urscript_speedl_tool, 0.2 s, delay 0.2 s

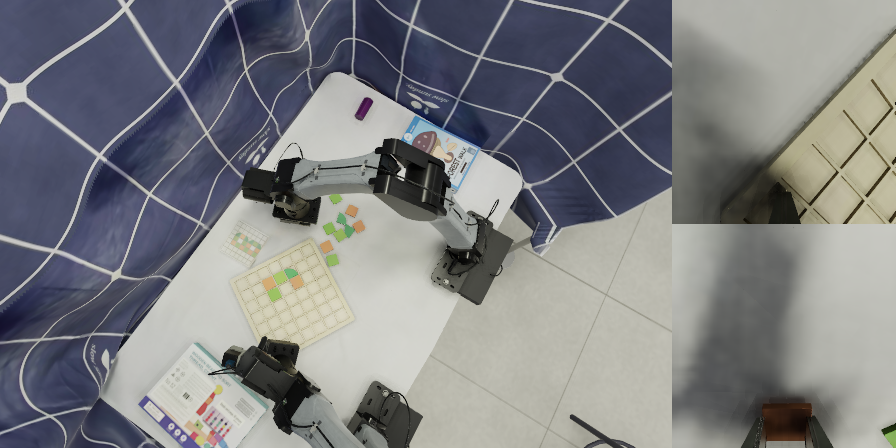R -86 959 277, 0 100 0, 99 0 -16, 24. L -142 954 -38, -32 88 34, 24 -26 93, 0. Camera 974, 0 97 26, 100 0 0

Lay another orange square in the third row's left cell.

speedl(in_tool([-0.090, -0.010, -0.006, -0.04, -0.01, -0.24]), a=5) # right
rq_move(205) # right
speedl(in_tool([0.000, 0.000, 0.000, 0.01, 0.01, -0.02]), a=5) # left
rq_move(255) # left
